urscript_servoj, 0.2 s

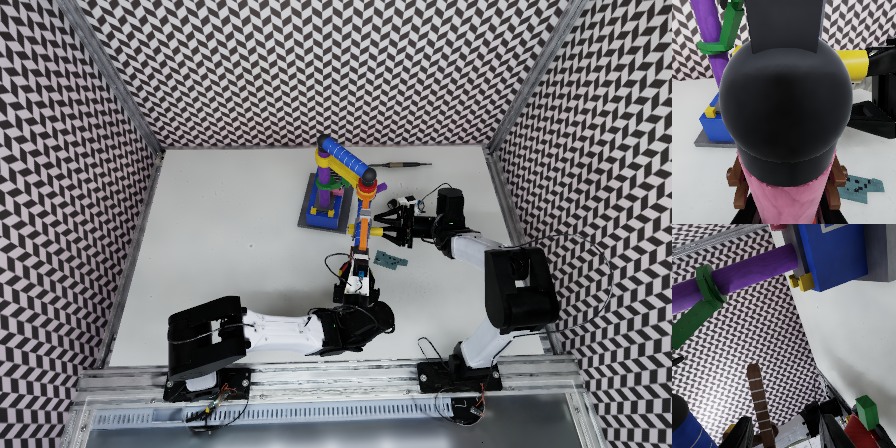R joints 3 99 47 17 -72 73, 354 -122 148, 20 96 -19, -33 -12 -94, 43. L joints -78 103 55 15 -67 -30, 236 -59 158, 97 -13 -22, -13 -99 -1, 33. Camera -92 19 943, 49 -3 -87, -3 -100 2
servoj([0.0607, 1.7274, 0.8186, 0.2986, -1.2513, 1.2784]) # right
rq_move(140) # right
servoj([-1.3560, 1.7963, 0.9559, 0.2649, -1.1749, -0.5296]) # left
rq_move(167) # left

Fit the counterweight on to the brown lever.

servoj([0.0347, 1.7356, 1.0049, -0.1775, -1.0646, 1.0196]) # right
rq_move(255) # left
